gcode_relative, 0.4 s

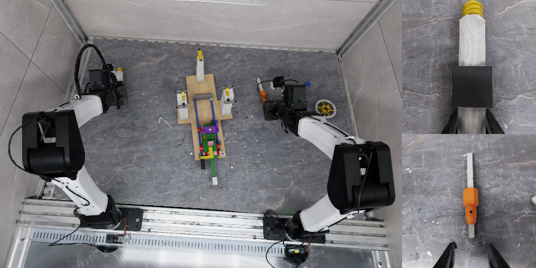R 441 -233 44, 59 15 -79, 21 -98 -3, 38. L 463 368 19, 56 9 -83, 16 -99 0, 28. Camera 23 20 829, 34 1 -94, 6 -100 1

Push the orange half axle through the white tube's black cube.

T1 G91 G1 X1.0 Y0.5 Z-1.2 A-0.3 B0.2 C0.2 S38.0
T2 G91 G1 X0.0 Y0.0 Z0.0 A0.0 B0.0 C0.0 S13.6
